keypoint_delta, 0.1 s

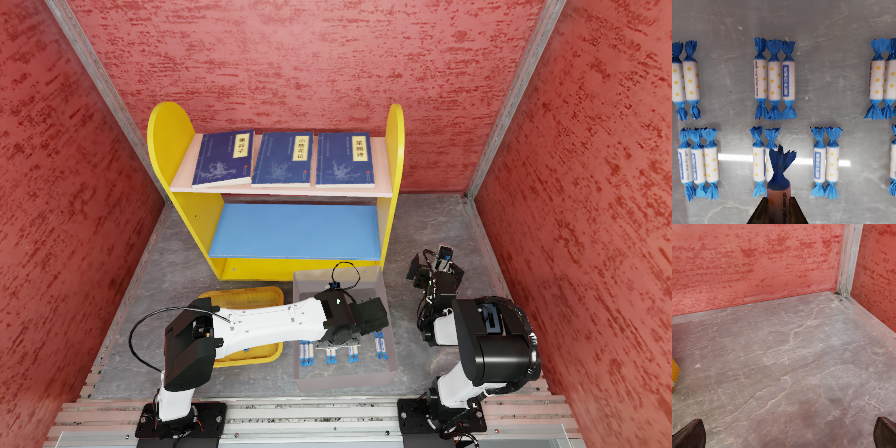R 275 772 494, 20 23 95, 98 5 -22, 93. L -5 789 289, -3 96 29, 100 1 7, 11. Camera 887, -1 77 63, 100 1 0

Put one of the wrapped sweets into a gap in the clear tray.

R500500500 L505521497496499500505499501
